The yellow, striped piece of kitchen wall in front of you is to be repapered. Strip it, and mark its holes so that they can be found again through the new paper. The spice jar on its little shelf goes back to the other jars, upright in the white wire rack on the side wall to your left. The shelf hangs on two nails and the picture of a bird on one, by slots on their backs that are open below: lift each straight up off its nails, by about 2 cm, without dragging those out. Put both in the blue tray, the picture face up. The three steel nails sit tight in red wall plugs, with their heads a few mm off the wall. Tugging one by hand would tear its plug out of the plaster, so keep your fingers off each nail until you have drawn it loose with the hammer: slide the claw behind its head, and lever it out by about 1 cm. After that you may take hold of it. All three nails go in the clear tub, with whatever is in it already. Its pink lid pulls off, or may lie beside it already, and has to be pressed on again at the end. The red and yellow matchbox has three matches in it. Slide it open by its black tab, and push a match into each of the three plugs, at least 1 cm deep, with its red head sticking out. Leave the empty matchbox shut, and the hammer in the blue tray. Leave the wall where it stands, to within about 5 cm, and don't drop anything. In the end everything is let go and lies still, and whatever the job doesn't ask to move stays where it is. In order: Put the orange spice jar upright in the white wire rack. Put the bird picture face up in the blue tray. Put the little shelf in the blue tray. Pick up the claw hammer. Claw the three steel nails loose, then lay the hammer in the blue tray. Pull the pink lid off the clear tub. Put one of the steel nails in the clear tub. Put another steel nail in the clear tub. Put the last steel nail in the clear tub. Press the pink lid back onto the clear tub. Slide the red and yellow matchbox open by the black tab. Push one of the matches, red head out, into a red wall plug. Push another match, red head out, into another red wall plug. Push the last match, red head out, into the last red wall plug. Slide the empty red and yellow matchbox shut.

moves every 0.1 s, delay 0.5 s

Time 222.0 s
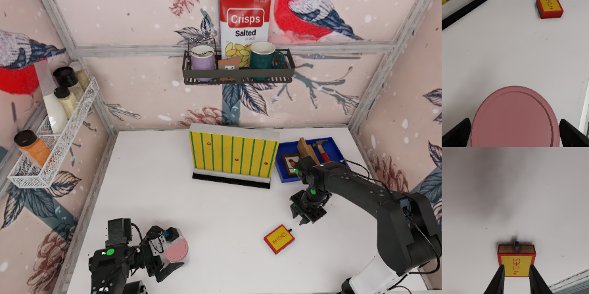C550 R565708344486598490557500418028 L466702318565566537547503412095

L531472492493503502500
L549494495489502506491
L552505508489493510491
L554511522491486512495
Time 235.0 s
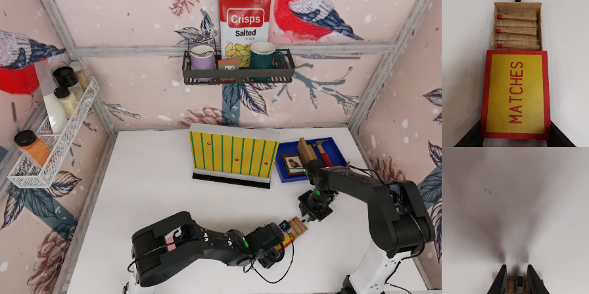C550 R577721352493600495556500417024 L542721328548580536557502418064

R493462492497504504500
R492456490497508504500
R491466487496514503495 L502499501500495499500
R490479484494520503495 L502498500500490499500
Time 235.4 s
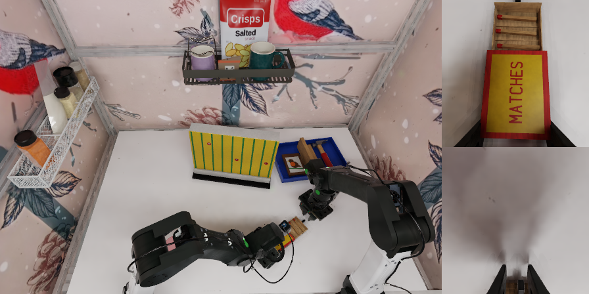C550 R578721353494600496556500417024 L542721328548580536557502418064

R490489483493524503492 L503498499500483499500
R489491485494526503495 L503499500501477500500
R487489489496526503494 L502500500501471500500
R487488491497526503500 L498505502501467501500
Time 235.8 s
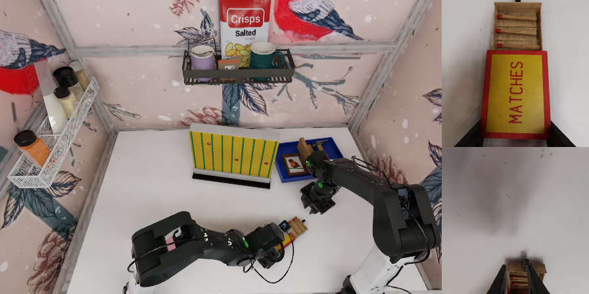C550 R578712356494600500554503416023 L542721328548580536557502418064

R489488491498520503500 L493511504500463503500
R491490490497513504500 L490513504500461504500
R492492490497507504500 L489512505500460504500
R492494489497504504500 L487511504501459505500
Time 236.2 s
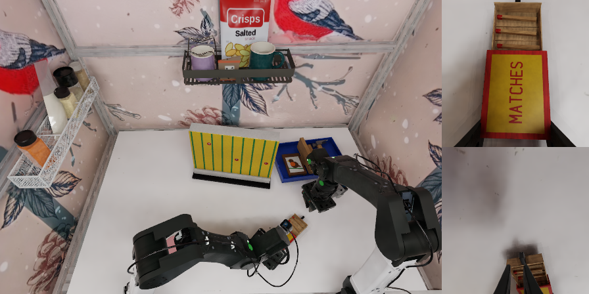C550 R577709355494600499535501406014 L544719327545579541567500426064

R492494489497503504500 L485511503502460505500
R492494489497502504500 L482512503502461506500
R492494489497502504500 L479513502502463507500
R492494489497502504500 L478512503502465508500
